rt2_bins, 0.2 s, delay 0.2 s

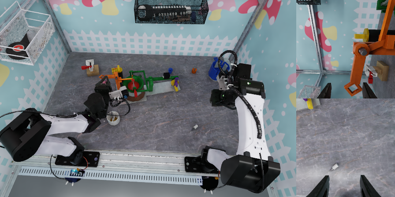R 232 -322 210, 42 5 -91, 4 -100 -4, 43. L 327 189 196, 100 2 0, 0 -3 -100, 42. Camera -198 -32 845, 56 2 -83, 5 -100 1

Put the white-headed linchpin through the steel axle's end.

0 123 134 116 132 140 106 154 123 136 131 107 142 138 137
